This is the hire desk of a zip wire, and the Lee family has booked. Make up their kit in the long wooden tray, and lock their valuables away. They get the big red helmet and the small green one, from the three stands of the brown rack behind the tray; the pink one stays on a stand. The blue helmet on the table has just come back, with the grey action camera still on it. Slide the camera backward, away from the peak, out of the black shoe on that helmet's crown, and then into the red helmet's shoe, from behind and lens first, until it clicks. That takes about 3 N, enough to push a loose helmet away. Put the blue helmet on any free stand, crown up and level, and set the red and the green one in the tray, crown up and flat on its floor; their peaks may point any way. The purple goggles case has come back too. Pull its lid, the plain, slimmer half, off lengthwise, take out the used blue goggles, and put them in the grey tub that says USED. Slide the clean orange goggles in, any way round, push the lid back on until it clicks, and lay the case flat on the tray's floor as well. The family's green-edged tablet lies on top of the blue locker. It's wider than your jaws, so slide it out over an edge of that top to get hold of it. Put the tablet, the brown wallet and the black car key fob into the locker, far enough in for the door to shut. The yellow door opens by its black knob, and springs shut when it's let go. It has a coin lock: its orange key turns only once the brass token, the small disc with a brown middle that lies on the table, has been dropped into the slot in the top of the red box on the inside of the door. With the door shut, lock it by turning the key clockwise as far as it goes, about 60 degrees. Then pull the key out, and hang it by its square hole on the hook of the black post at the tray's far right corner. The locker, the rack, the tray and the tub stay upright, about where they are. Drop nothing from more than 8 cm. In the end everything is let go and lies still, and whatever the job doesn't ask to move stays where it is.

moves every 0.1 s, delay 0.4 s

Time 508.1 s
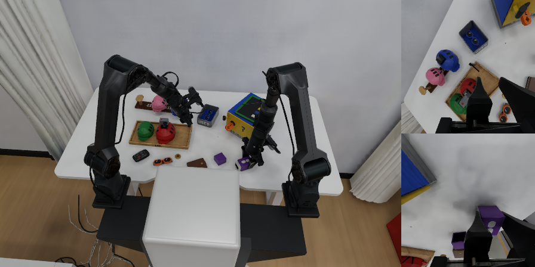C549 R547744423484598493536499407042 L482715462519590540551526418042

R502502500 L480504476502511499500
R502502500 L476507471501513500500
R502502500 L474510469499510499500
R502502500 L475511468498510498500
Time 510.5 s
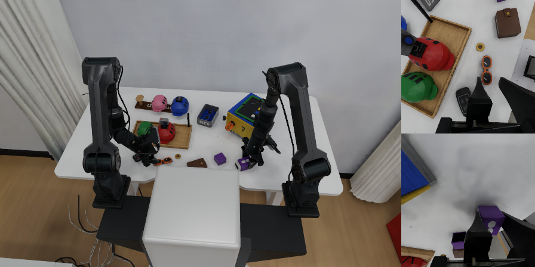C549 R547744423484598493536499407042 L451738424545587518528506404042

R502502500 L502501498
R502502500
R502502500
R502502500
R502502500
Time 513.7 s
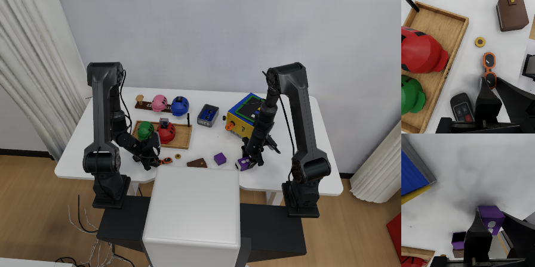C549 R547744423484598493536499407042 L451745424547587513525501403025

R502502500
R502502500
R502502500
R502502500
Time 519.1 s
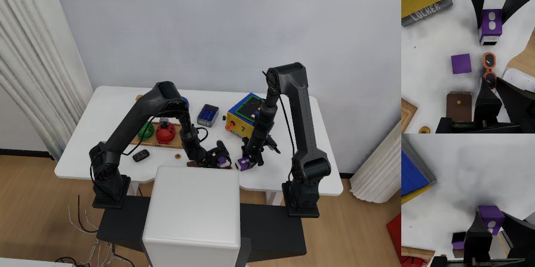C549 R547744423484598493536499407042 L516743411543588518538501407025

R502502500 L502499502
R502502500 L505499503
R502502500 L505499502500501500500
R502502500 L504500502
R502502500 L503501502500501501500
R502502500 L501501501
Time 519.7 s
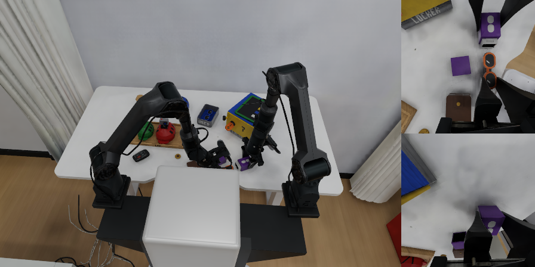C549 R547744423484598493536499407042 L517742411544588519538501407025

R502502500
R502502500 L498502499
R502502500 L498502499
R502502500 L497502499
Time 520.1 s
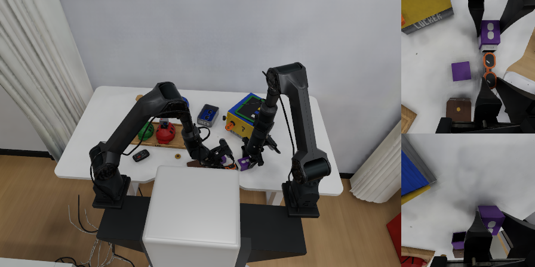C549 R547744423484598493536499407042 L520742412546587519538500408025

R502502500 L498501499
R502502500
R502502500
R502502500
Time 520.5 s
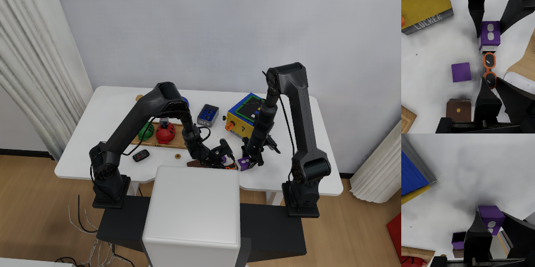C549 R547744423484598493536499407042 L520742412545587519538500408025

R502502500
R502502500
R502502500
R502502500
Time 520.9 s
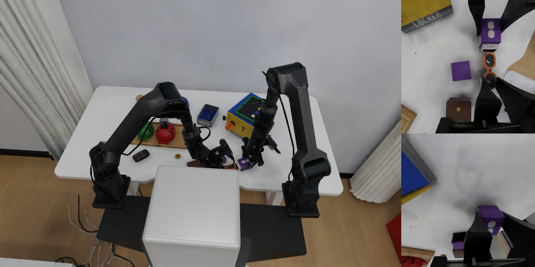C549 R547744423484598493536499407042 L519742412544588519538500408025

R502502500
R502502500 L504500503500501500500
R502502500 L508499505500502501500
R502502500 L512500506
R503502500 L513501505
R502502500 L518500507
R502502500 L518500507
R502502500 L516500506
R502502500 L510500504
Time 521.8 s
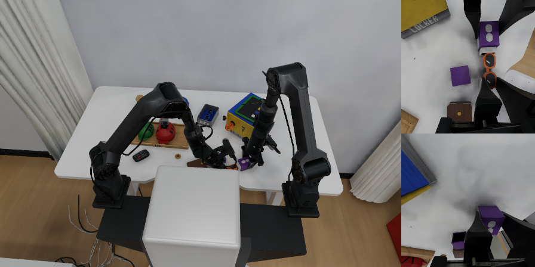C549 R547744423484598493536499407042 L522742413544588518535502406025

R502502500 L508500502
R502502500 L508500502
R502502500 L509500503
R502502500 L509500503
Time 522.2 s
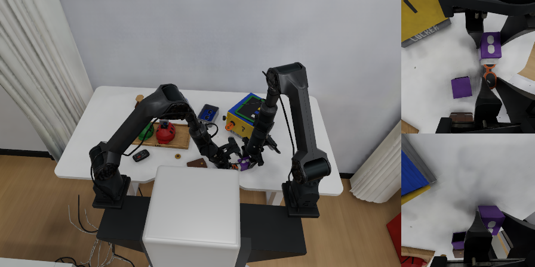C549 R547744423484598493536499407042 L527742415544588518535502406025

R502502500 L509500503
R502502500 L508501502
R502502500 L505501501
R502502500 L502501500
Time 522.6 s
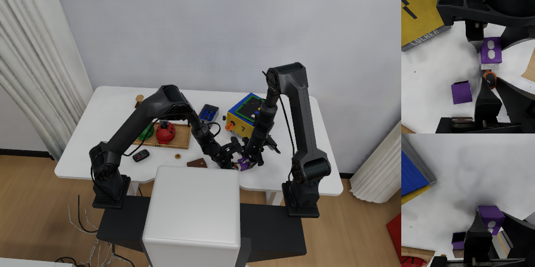C549 R547744423484598493536499407042 L530742416544588518535502406025

R502502500
R502502500
R502502500
R502502500
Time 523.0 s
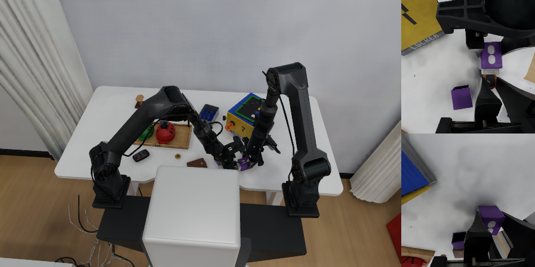C549 R547744423484598493536499407042 L532742417544588518535502406025

R502502500
R502502500
R502502500
R502502500
R502502500
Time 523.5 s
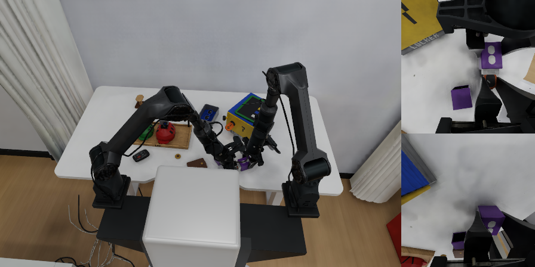C549 R547744423484598493536499407042 L532742417544588518535501407025

R502502500
R502502500
R502502500 L500500500500501499515
R502502500 L500500500500501499515
R502502500 L500500500500500499510
R502502500
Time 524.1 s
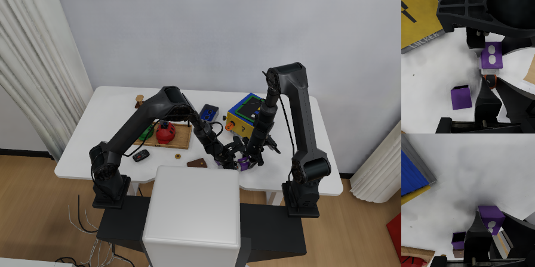C549 R547744423484598493536499407042 L532743417544588518536501407025

R502502500
R502502500
R502502500
R502502500 L491491497
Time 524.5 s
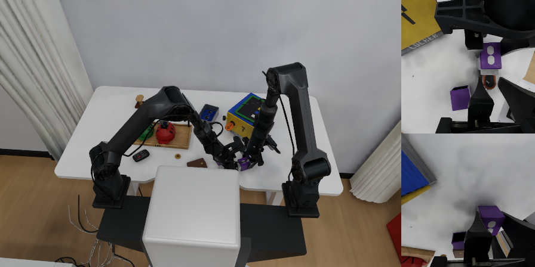C549 R547744423484598493536499407042 L532742417545588518535501406039

R502502500 L484481494
R502502500 L481472501502498496518
R502502500 L484465511504496489518
R502502500 L483471520505493487510
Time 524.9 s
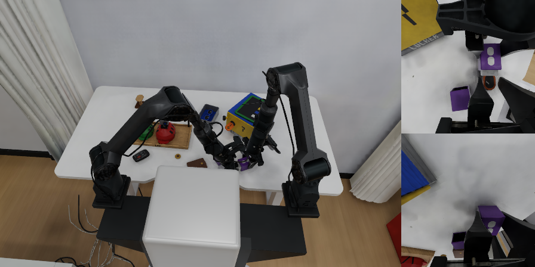C549 R547744423484598493536499407042 L532742417545588518536500407039

R502502500 L483480522504492488500
R502502500 L484486519504493491500
R502502500 L488489515503495493500
R502502500 L492493512503496494500
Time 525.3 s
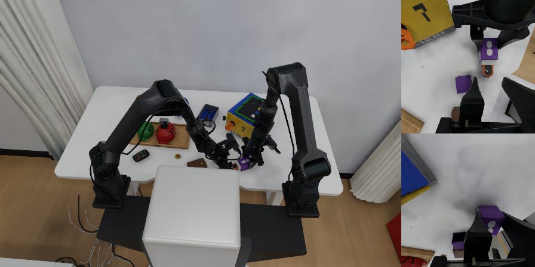C549 R547744423484598493536499407042 L525736417548586520538500407057

R502502500 L495497511503496494500
R502502500 L497499510503497495500
R502502500 L496502508503497496500
R502502500 L495505507502497498500
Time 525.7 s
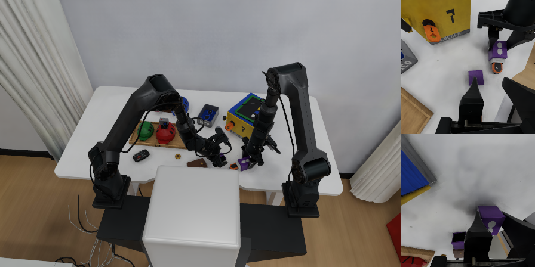C549 R547744423484598493536499407042 L519733422553581526545499411057

R502502500 L494505506502498498500
R502502500 L494505506501498498500
R502502500 L495504505501498498500
R502502500 L497503503
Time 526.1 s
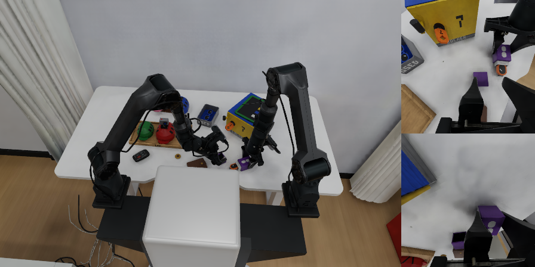C549 R547744423484598493536499407042 L518733425557576531548499412057

R502502500
R502502500
R502502500
R502502500
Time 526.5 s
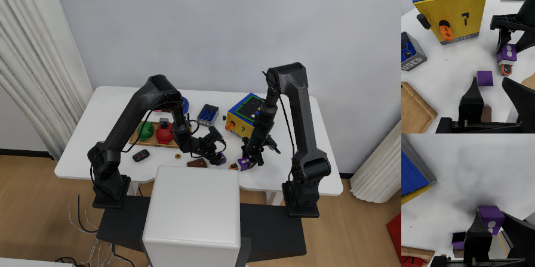C549 R547744423484598493536499407042 L517734427558575533550500414057

R502502500
R502502500
R502502500
R502502500
R502502500
R502502500
R502502500
R502502500
R502502500 L502507501
R502502500 L503513502500500501500
R502502500 L504511502
R502502500 L507508504
R502502500 L509507505
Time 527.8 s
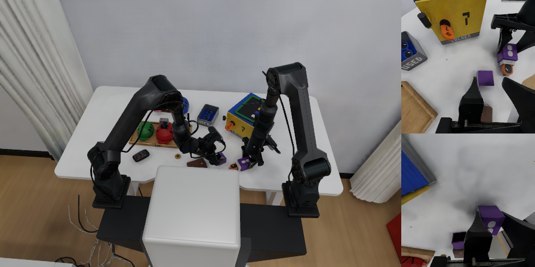C549 R547744423484598493536499407042 L516735427558575533551500414057

R502502500 L510507505500500499500
R502502500 L509505505
R502502500 L508504504
R502502500 L507505503
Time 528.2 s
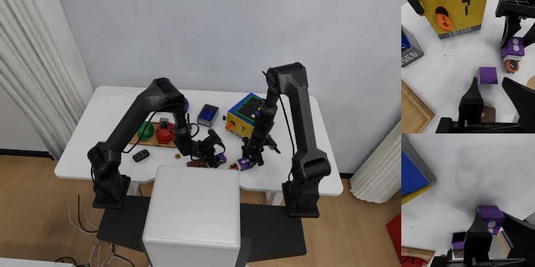C549 R547744423484598493536499407042 L516740427556576533551500414057

R502502500 L507506503
R502502500 L507506503
R502502500 L507503503
R502502500 L506500503
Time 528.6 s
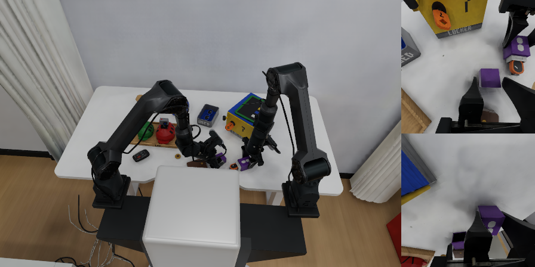C549 R547744423484598493536499407042 L517742428556576533551500414057

R502502500 L506498503
R502502500 L506497503500500499460
R502502500 L507497502500500499460
R502502500 L506497502500500499460
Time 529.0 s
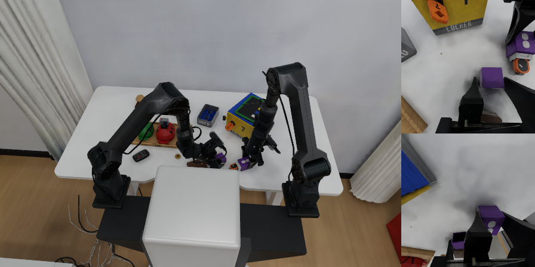C549 R547744423484598493536499407042 L517745428555577533551500414057

R502502500 L504498501500501500461
R502502500 L502499500500500500462
R502502500 L501499500500500500462
R502502500
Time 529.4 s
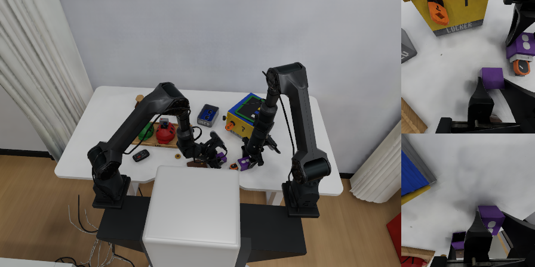C549 R547744423484598493536499407042 L518745428556576533551500414039

R502502500
R502502500
R502502500
R502502500
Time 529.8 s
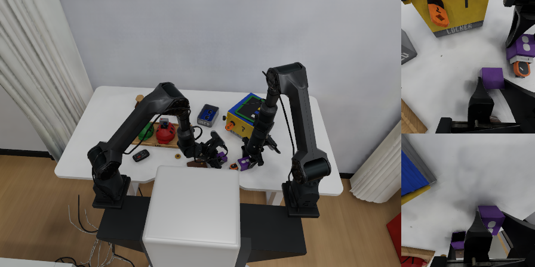C549 R547744423484598493536499407042 L518745429556576533551500414039

R502502500
R502502500
R502502500
R502502500
R502502500
R502502500
R502502500
R502502500
R502502500 L501494500
R502502500 L501488500501500499490
R502502500 L499487486501504499490
R502502500 L496491473500506500490
R502502500 L495496466499508501490
R502502500 L497498471500507501490
R502502500 L501500477500506500490
R502502500 L503502480501506499490
R502502500 L502503482501505499490
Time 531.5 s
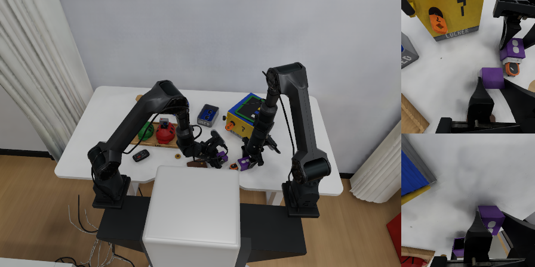C549 R547744423484598493536499407042 L518741425557576532549500413039

R502502500 L501505484500505500490
R502502500 L499507485500504501490
R502502500 L497509485500504502490
R502502500 L497509485500504501490
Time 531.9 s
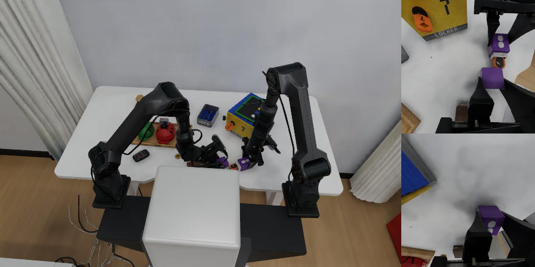C549 R547744423484598493536499407042 L519741419559575529544500410039

R502502500 L497509485500504501490
R502502500 L496509487499504501490
R502502500 L496508490499503502490
R502502500 L495507492
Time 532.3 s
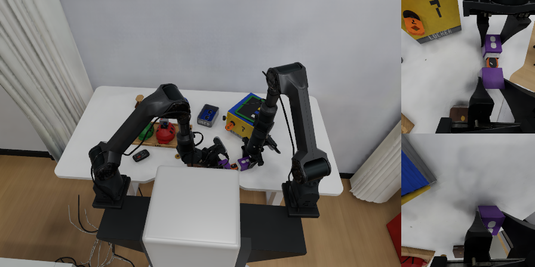C549 R547744423484598493536499407042 L521741416561575527541500409039

R502502500 L495507493
R502502500 L495507494
R502502500 L495507494
R502502500 L495505494
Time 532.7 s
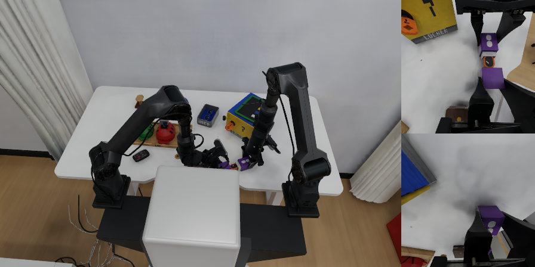C549 R547744423484598493536499407042 L521741414562575526539500408039

R502502500 L496503496
R502502500 L498502498
R502502500
R502502500
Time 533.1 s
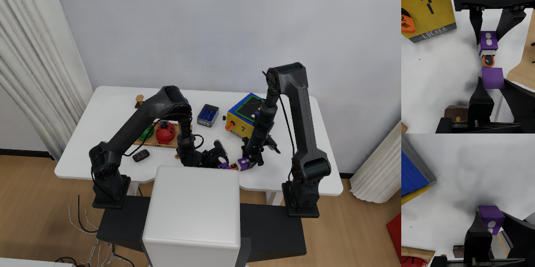C549 R547744423484598493536499407042 L521742413561575525538500407039

R502502500
R502502500
R502502500
R502502500 L503501502499499500490
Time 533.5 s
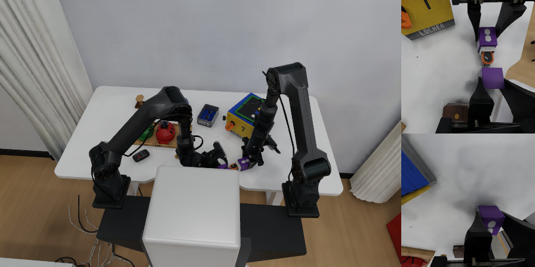C549 R547744423484598493536499407042 L520743412560576524537500407039

R502502500 L507502505498498500490
R502502500 L512501506
R502502500 L515500508
R502502500 L515500507
R502502500 L510500505
R502502500 L509500504
R502502500 L509500504
R502502500 L511500504
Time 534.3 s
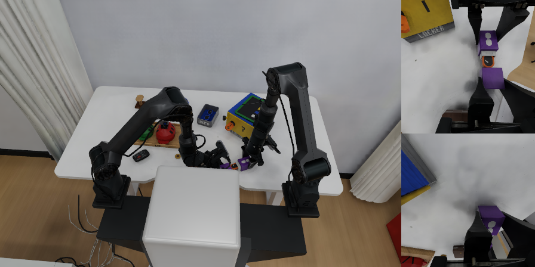C549 R547744423484598493536499407042 L523743413561576524538499407039

R502502500 L511499504
R502502500 L511499504
R502502500 L509499503
R502502500 L506499502
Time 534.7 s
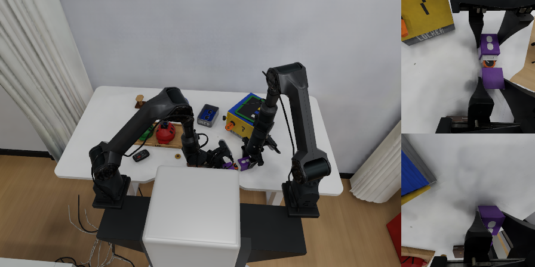C549 R547744423484598493536499407042 L526744414560576524538499408039

R502502500 L504499501
R502502500 L503499501
R502502500 L503499501
R502502500 L503499501
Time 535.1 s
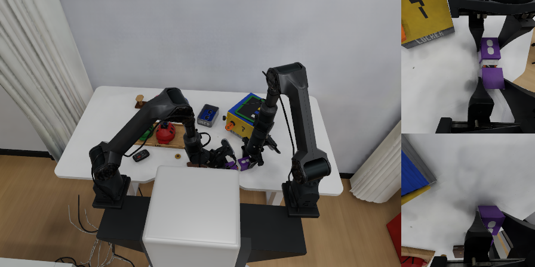C549 R547744423484598493535499407042 L528744415560576524538499408039

R502502500 L503499501
R502502500 L502499501
R502502500
R502502500
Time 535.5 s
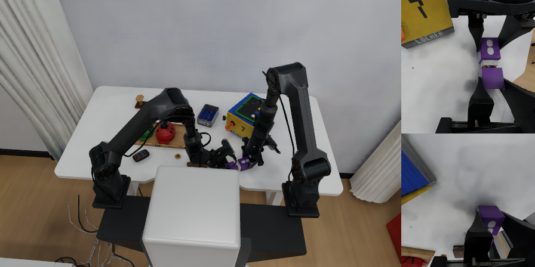C549 R547744423484598493535499407042 L528744415560576524538499408039

R502502500
R502502500
R502502500
R502502500
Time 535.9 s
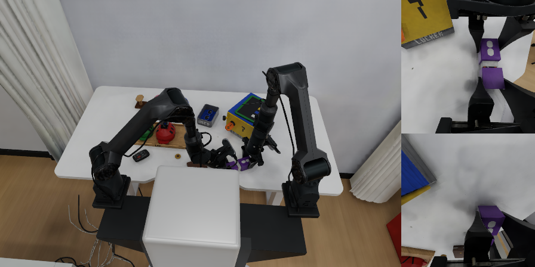C549 R547744423484598493535499407042 L529744415560576524538498408039

R502502500 L502500502501500500490
R502502500 L505500504502500501490
R501502499 L508500505
R499502499 L509500505
R499502499 L509499505
R499502499 L510497505
R498502498 L511496505
R498503498 L512496505
R497503498 L512496505
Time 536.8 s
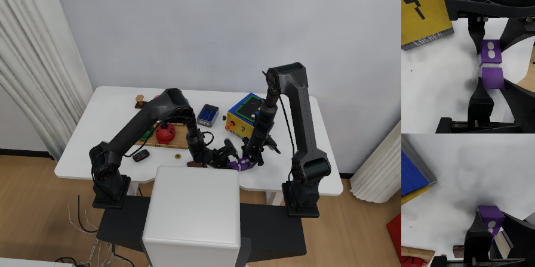C549 R547744423484598493535499407042 L530744416558578524538499408039

R497502498 L510496505
R497502498 L509495504
R497502498 L509495505501500497490
R497502498 L509495505501500497490
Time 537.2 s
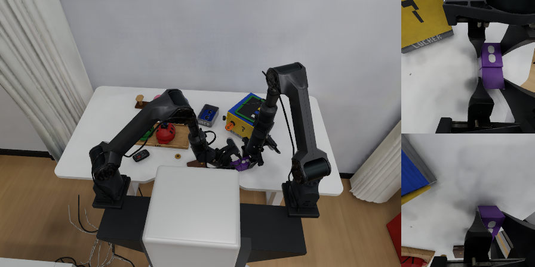C549 R547744423484598493536499407042 L532744417558578524538499408039

R497502498 L509495505502500497490
R497502498 L509495505502500497490
R497502498 L509495505502500497490
R497502498 L509495505502500497490
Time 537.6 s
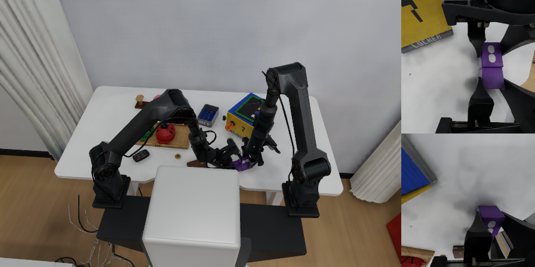C549 R547744423484599494536500407042 L532744417557579523538499408039

R497502498 L509495505502500497490
R497502498 L509495505502500497490
R497502498 L509495505501500497490
R497502498 L509495505501500497490
R497503498 L509495505502500497490
R497502498 L509495505502500497490
R498500499499500500490 L504498503501500499490
R500499500499499500490 L499500500500500500490
R500499500499499500517
R499499500500500501517
R499499499500500501515
R499498500
R499498500
R499498499
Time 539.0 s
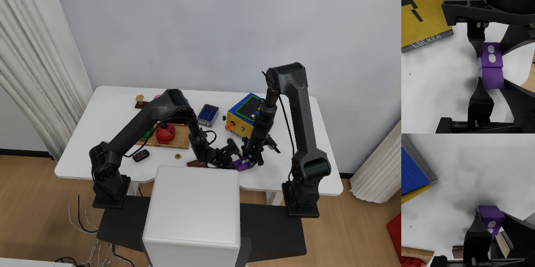C549 R547744423485599493537499407049 L532744417557579523539499408039

R500498499
R500483500503499501500
R500468501506500502500
R500473501505500502500
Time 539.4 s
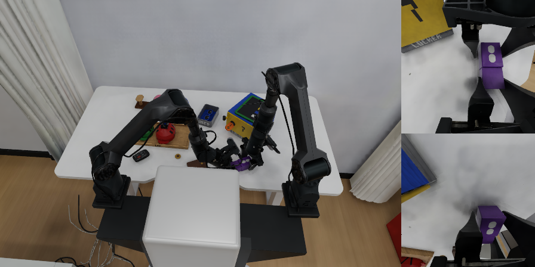C549 R547745423484598493537499407058 L532744417557579523539499408039

R495466510505493505500 L487488509499492499490
R490457518506486509500 L473477517498484497490
R485455525506481509474 L463476523498479497490
R483462529505479507474 L461479528498477496490
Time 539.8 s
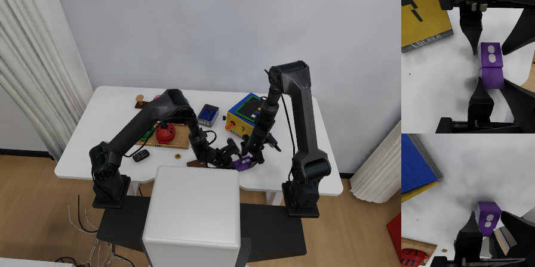C549 R547739424483598497537503407058 L532744417557579523539499408039

R486473524503483504486 L471484524499482496490
R486479524503483502500 L471486524499482497490
R485481527503482500500 L469487524499481497490
R487484525503484499500 L472489522500483497490
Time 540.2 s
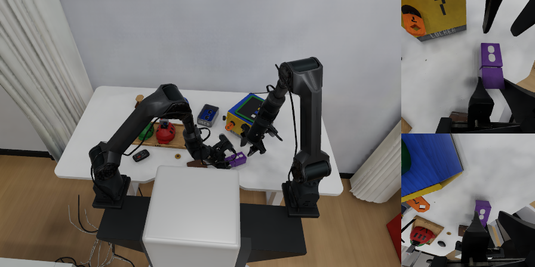C549 R544727430475597500549513414040 L524740420554579530551497414039

R486486525503483497500 L470490523500481497490
R484489525502481496500 L467490524501480497490
R486491522501483496500 L472490521501482497490
R486491524502483495500 L469491523501481497490
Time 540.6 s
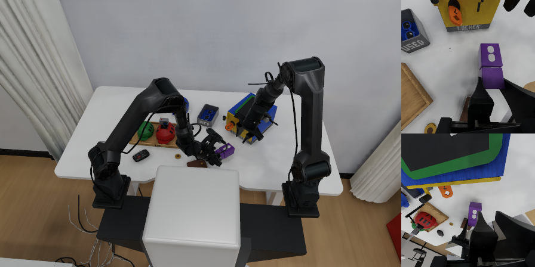C549 R539721440472596500564519425033 L513738427548579538566496425039

R485491526503482493500 L467491525501480497490
R487492522503485493500 L471491522502483497490
R486491524504485492500 L468492522502482497490
R485491527505484490500 L465492523503480498490
